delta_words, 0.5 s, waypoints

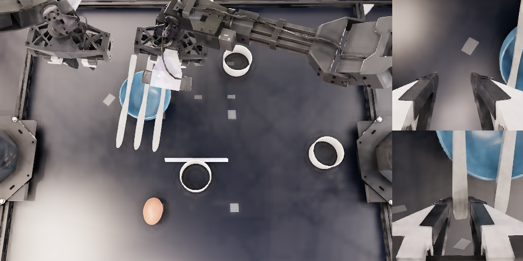R -75 747 376, -17 99 2, -98 -17 11, 14. L -242 673 339, 0 100 0, 99 0 -10, 30. Camera 810, -1 96 28, 100 1 0

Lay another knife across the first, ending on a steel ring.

R right 11 up 22 near 6 tipnear 1 cw 1 tipright 1 close 14 L right 0 tipaway 0 close 1
